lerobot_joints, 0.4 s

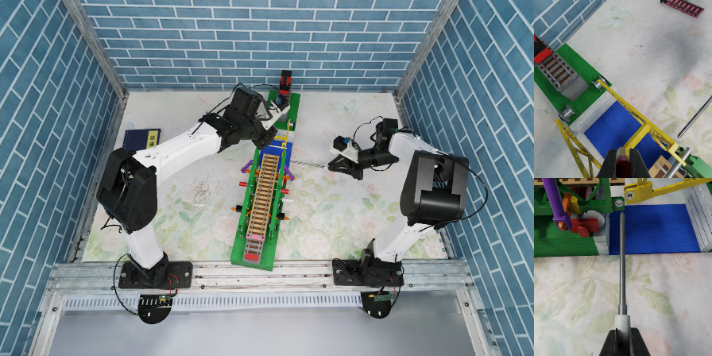R joints -9 97 59 -49 -51 -85, 314 -221 108, 16 76 -63, 98 -21 -1, 11. L joints -38 102 82 -20 8 17, 383 -29 205, 51 -58 -64, -81 -56 -14, 12. Camera -171 13 890, 49 -3 -87, -1 -100 2
{"right_j1.pos": -9.2, "right_j2.pos": 97.0, "right_j3.pos": 59.5, "right_j4.pos": -48.7, "right_j5.pos": -50.6, "right_j6.pos": -85.2, "right_grip.pos": 12, "left_j1.pos": -38.2, "left_j2.pos": 102.4, "left_j3.pos": 82.0, "left_j4.pos": -20.3, "left_j5.pos": 8.0, "left_j6.pos": 16.7, "left_grip.pos": 13}

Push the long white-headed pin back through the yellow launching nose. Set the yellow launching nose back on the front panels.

{"right_j1.pos": -9.2, "right_j2.pos": 97.0, "right_j3.pos": 59.5, "right_j4.pos": -48.7, "right_j5.pos": -50.6, "right_j6.pos": -85.2, "right_grip.pos": 0, "left_j1.pos": -38.0, "left_j2.pos": 105.7, "left_j3.pos": 86.2, "left_j4.pos": -25.2, "left_j5.pos": 9.3, "left_j6.pos": 15.6, "left_grip.pos": 0}
